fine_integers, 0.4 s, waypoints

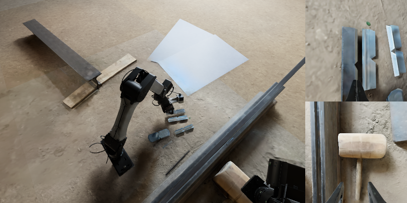R 308 -148 325, 39 1 -92, 6 -100 1, 39. L 414 355 34, 30 -42 -86, -41 -87 28, 3. Camera 12 16 902, 34 46 -82, 81 -59 0
30756,-14810,32471,-30759,-901,-6286,3896,41419,35496,3399,26724,-5090,5401,289

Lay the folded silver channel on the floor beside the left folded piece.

30769,-14795,32456,-30776,-877,-6281,3990,41554,35643,1989,26858,-5069,5575,0
